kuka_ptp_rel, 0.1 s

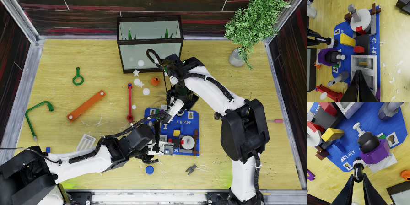R joints 28 121 100 -72 1 -112, 344 -120 75, -5 -5 -100, 64 77 -7, 21. L joints -58 93 40 3 -2 45, 215 -19 46, 37 -53 -76, -88 5 -47, 0. Camera 4 -5 857, 42 -1 -91, 0 -100 1

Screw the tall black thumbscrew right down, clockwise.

R: PTP_REL {A1 0.01, A2 0.02, A3 0.03, A4 -0.02, A5 0.04, A6 5.55}
R: GRIP(16.5)
L: PTP_REL {A1 0.00, A2 -0.03, A3 0.01, A4 -0.07, A5 0.00, A6 0.00}
